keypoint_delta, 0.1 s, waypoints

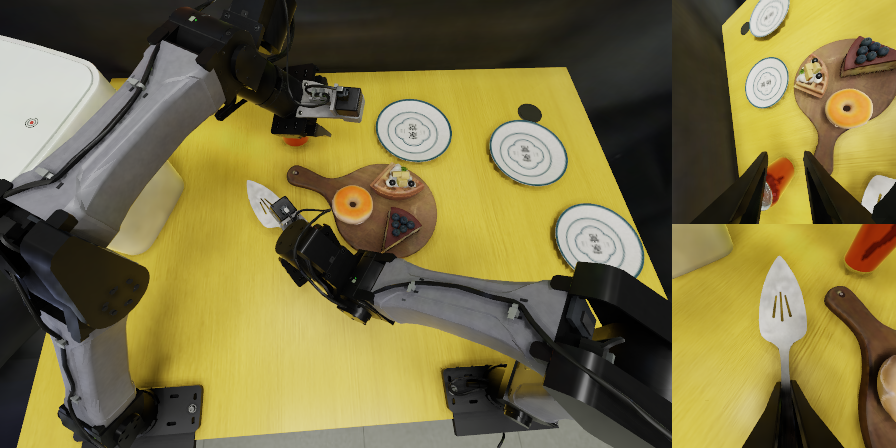R -60 572 181, -44 72 54, 77 0 64, 11. L -3 429 351, 60 77 23, -18 40 -90, 41. Camera 612, 3 93 35, 100 -3 0

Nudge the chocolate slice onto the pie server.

R506498497508499508492499494 L500500498501499506499502498
